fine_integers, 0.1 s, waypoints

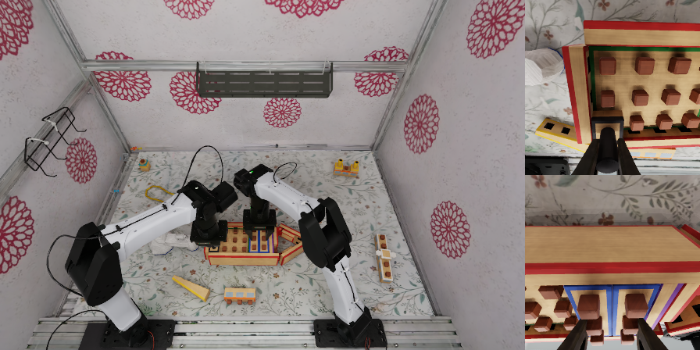R 266 -43 92, -26 4 -97, 1 -100 -4, 45. L 229 99 115, 0 1 -100, 1 -100 -1, 17. Camera -130 -65 890, 63 1 -77, 0 -100 -1
26574,-4331,9224,-30740,-279,4005,4458,22893,9874,11543,-31314,-224,40,1727

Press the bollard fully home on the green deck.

27058,-4810,6185,-31188,-223,4109,44,23069,9318,10217,-31440,-229,-38,0
